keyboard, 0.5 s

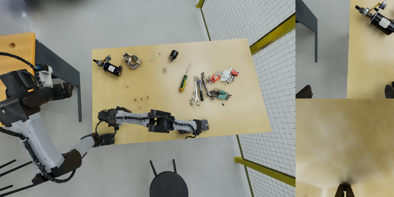R -145 901 86, 13 94 31, -90 -2 43, 5. L -400 591 161, -6 88 48, 99 0 13, 93. Camera 915, 0 98 19, 100 0 0

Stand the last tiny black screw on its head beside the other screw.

R> d2 r15 s4 k2 x5
